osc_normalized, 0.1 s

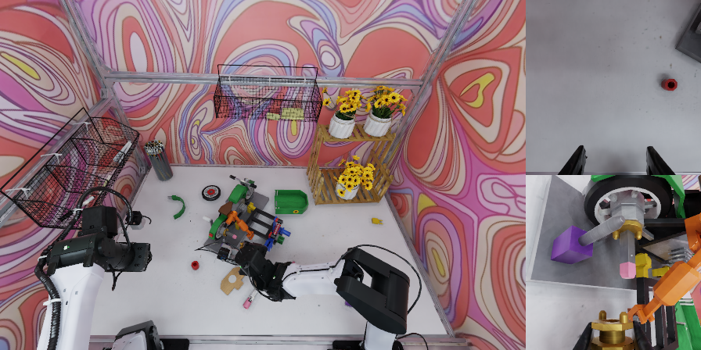R 288 58 67, 78 35 -52, 63 -32 71, 28. L 194 343 185, 39 0 -92, 1 -100 0, 46. Camera -90 15 818, 70 -1 -72, 0 -100 2

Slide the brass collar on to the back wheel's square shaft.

[0.019, 0.001, -0.005, -0.006, 0.005, -0.002, 1.00, 0.000, 0.000, 0.000, 0.000, 0.000, 0.000, -0.02]
